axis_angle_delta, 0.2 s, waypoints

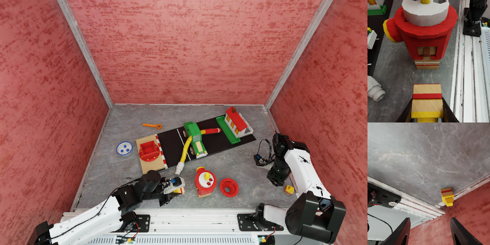R 154 -393 123, -16 -26 -95, 70 -71 8, 52. L 110 72 113, 21 -79 -57, -97 -26 1, 31. Camera -119 58 886, 63 -1 -78, -1 -100 1

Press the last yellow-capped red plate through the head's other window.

right position: 0.2 -2.9 -1.7; rotation: -0.35 0.64 0.68 8.4; gripper: 5.1
left position: 0.0 0.0 0.0; rotation: 0.62 -0.05 0.78 0.1; gripper: 0.0
